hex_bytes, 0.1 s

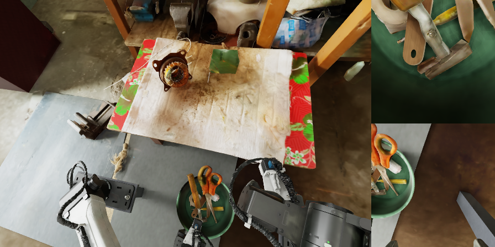R 158 521 -23, 2 99 17, 100 -3 7, 61. L -57 813 -153, 14 91 38, 92 2 -39, 62. Camera 877, -10 92 37, 99 10 0

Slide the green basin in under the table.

8008008008008008005728A47F085680281B7EB57A
